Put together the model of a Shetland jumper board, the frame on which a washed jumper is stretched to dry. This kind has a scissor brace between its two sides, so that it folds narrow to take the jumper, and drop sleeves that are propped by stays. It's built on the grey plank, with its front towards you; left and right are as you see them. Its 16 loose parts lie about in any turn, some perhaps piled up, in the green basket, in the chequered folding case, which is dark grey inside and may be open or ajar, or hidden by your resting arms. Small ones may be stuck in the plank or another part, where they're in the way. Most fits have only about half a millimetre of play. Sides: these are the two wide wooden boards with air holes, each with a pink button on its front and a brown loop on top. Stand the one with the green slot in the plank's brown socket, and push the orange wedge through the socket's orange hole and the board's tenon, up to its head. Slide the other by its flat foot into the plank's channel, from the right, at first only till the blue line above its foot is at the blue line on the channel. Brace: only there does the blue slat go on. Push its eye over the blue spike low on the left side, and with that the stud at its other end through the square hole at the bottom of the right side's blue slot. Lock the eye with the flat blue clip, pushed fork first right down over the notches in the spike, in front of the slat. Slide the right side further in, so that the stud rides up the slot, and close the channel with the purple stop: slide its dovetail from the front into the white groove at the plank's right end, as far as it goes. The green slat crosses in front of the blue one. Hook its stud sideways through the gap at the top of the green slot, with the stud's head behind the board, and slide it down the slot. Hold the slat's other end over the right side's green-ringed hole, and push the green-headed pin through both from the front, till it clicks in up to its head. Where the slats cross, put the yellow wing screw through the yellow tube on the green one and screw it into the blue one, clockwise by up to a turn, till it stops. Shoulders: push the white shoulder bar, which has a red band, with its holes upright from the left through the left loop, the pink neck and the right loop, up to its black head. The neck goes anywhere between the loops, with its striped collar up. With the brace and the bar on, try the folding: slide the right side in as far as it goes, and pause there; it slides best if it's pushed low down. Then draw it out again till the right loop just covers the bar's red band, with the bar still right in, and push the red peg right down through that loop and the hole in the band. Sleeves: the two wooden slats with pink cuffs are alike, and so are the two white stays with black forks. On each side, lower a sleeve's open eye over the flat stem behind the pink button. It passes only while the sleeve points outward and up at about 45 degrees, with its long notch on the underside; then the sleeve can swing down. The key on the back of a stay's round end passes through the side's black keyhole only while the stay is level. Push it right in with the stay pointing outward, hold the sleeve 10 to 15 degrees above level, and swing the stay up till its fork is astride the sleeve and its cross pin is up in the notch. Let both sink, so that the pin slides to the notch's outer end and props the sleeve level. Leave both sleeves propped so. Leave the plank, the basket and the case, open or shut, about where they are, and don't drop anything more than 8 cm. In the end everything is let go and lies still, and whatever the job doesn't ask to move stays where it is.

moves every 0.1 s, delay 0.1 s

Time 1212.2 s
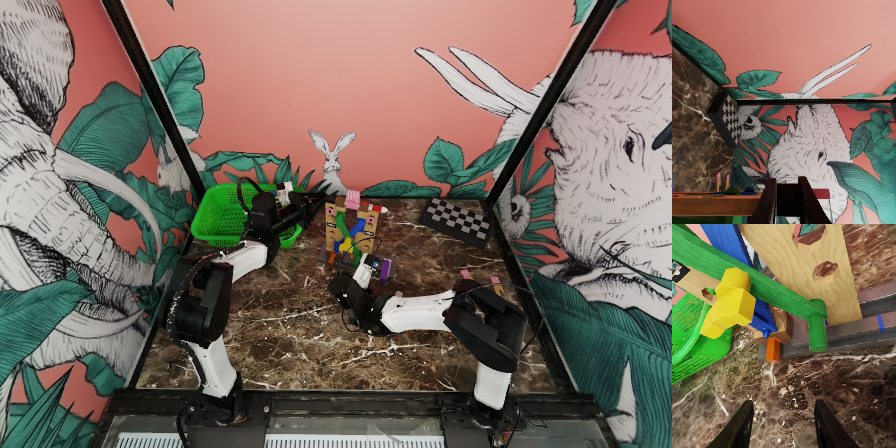C550 R507697367487547587581556482044 L493649400578500563501400499016

R538505518504514491500
R537505518503513490500
R537506519503512490500
R537506520502512489500
